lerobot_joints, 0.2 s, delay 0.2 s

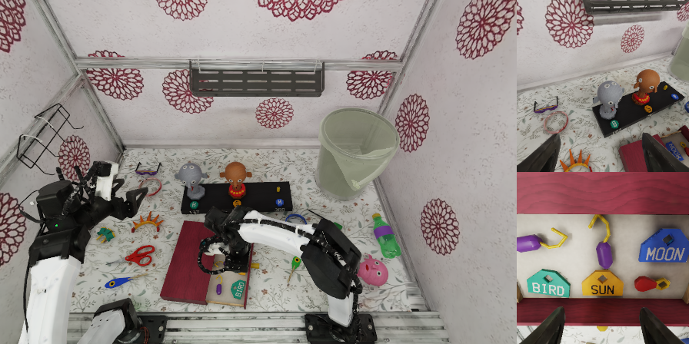R joints 57 107 80 -62 -3 -26, 184 -6 73, 0 4 -100, 99 -11 0, 70. L joints 15 50 52 -27 36 14, 297 284 305, 86 -37 -34, -39 -92 1, 77. Camera -134 -58 887, 64 -1 -77, -1 -100 1
{"right_j1.pos": 57.2, "right_j2.pos": 107.3, "right_j3.pos": 79.7, "right_j4.pos": -61.8, "right_j5.pos": -2.6, "right_j6.pos": -25.9, "right_grip.pos": 74, "left_j1.pos": 15.1, "left_j2.pos": 50.3, "left_j3.pos": 51.9, "left_j4.pos": -26.8, "left_j5.pos": 35.6, "left_j6.pos": 14.1, "left_grip.pos": 81}

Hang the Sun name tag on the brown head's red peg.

{"right_j1.pos": 57.4, "right_j2.pos": 107.6, "right_j3.pos": 80.2, "right_j4.pos": -64.0, "right_j5.pos": -1.1, "right_j6.pos": -26.1, "right_grip.pos": 73, "left_j1.pos": 15.1, "left_j2.pos": 50.3, "left_j3.pos": 51.9, "left_j4.pos": -26.8, "left_j5.pos": 35.6, "left_j6.pos": 14.1, "left_grip.pos": 81}
